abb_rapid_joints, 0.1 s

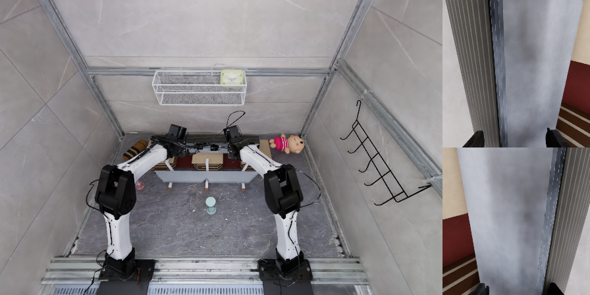R joints 25 119 96 -25 18 -72, 524 -124 137, 70 -2 -71, 72 0 70, 48. L joints -22 117 95 -25 -15 75, 528 146 145, 70 0 -71, -71 1 -70, 48. Camera -125 -53 888, 65 -1 -76, 0 -100 0
T_ROB_R: MoveAbsJ [25.0,119.2,96.0,-24.7,17.6,-72.0], vmax, fine, tool0;
T_ROB_R: g_MoveTo 47.6;
T_ROB_L: MoveAbsJ [-21.7,116.7,94.7,-24.9,-15.5,75.4], vmax, fine, tool0;
T_ROB_L: g_MoveTo 47.7;

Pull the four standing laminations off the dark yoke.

T_ROB_R: MoveAbsJ [24.7,119.7,95.9,-24.2,16.4,-72.4], vmax, fine, tool0;
T_ROB_R: g_MoveTo 47.3;
T_ROB_L: MoveAbsJ [-21.4,117.5,93.7,-24.0,-15.2,75.7], vmax, fine, tool0;
T_ROB_L: g_MoveTo 47.1;
